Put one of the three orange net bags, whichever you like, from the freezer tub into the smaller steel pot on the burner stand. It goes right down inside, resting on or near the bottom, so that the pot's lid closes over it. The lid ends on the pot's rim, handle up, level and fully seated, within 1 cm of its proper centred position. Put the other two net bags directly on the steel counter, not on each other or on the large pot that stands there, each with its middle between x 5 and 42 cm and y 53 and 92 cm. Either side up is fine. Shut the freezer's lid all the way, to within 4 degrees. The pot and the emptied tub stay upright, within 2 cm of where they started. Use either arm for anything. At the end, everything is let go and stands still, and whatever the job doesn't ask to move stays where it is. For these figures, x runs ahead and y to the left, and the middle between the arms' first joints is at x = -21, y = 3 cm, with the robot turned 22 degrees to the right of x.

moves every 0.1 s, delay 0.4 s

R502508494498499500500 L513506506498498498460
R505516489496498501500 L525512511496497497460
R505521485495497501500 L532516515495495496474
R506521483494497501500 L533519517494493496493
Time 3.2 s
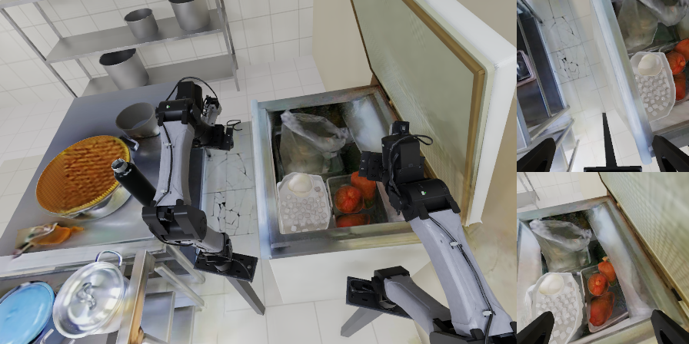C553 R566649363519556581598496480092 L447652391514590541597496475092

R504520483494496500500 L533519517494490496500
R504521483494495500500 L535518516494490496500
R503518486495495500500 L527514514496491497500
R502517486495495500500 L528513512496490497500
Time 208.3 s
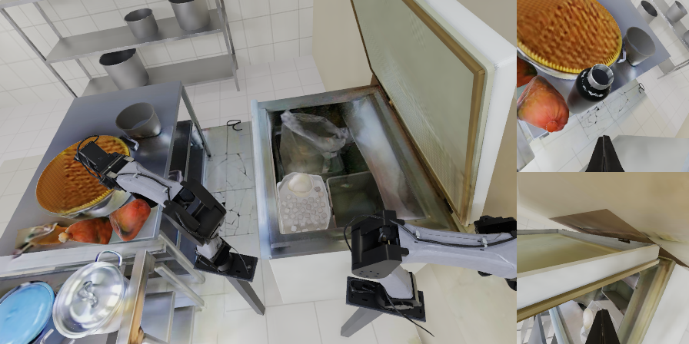C553 R615661322527547584543572446000 L365657384453560565551458575000

R520472501505503497500 L538471522507514508500
R516476502504502497500 L531474517507511507500
R514475505504501498500 L529473516507511507500
R512474508505499498500 L531474517507511507500
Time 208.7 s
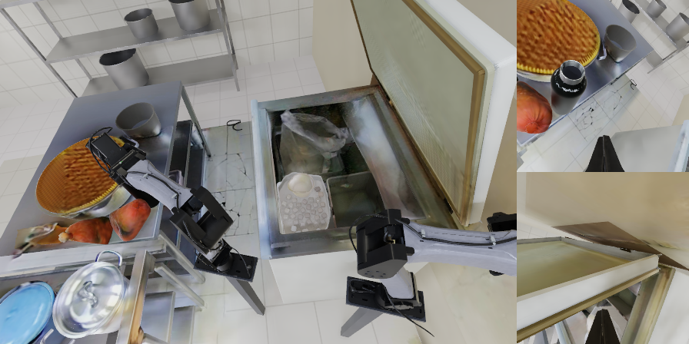C553 R619656322530545584541574446000 L375652390458555572562460567000

R511470511505498498500 L537472520508512508500
R510475509505498498500 L529473515508510507500
R506476511505497498500 L528472513508509508500
R504476513505496499500 L528472514508509508500
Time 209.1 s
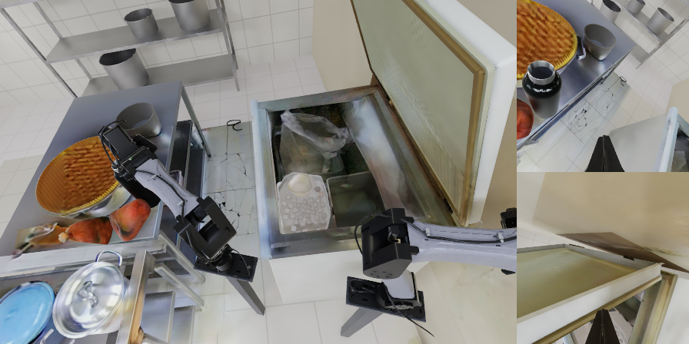C553 R622650322532543584539575447000 L386647396465551579571460558000

R502474516505495499500 L535469518509510508500
R502477513504496499500 L527470514510508508500
R499479514504495500500 L525467514511507508500
R498480516505495501500 L527464515512507508500
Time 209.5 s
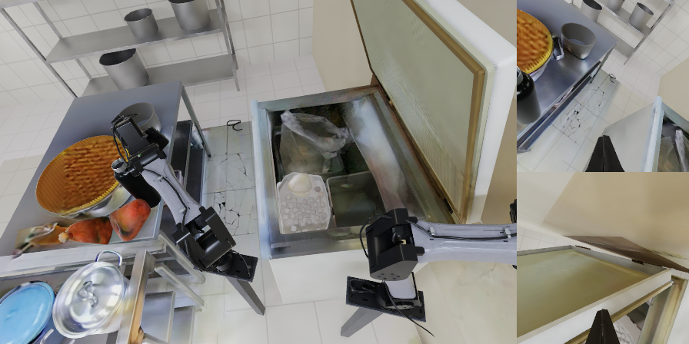C553 R624645325531541586539577450000 L396644400472548583579461548000

R495478519505493501500 L533461519514509508500
R495482516504495501500 L525461515514507508500
R496481515504495501500 L524457514515506507500
R495481516504494502500 L527454515516507507500
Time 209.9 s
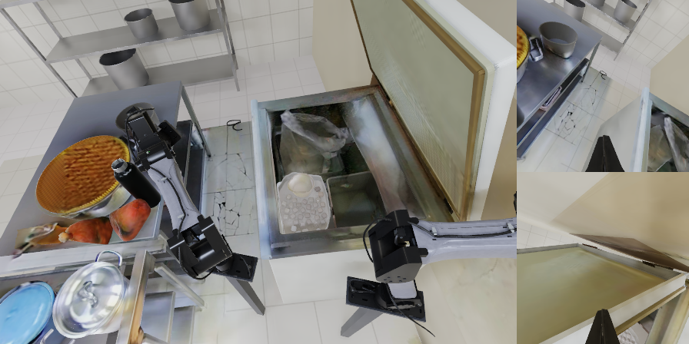C553 R623639329526538589542578454000 L408642405481545587586464537000

R494478519505493502500 L535451518518510507500
R495482515504494502500 L526452515518507506500
R494483515504495502500 L525450515518506506500
R494482516504494502500 L527449516519507506500
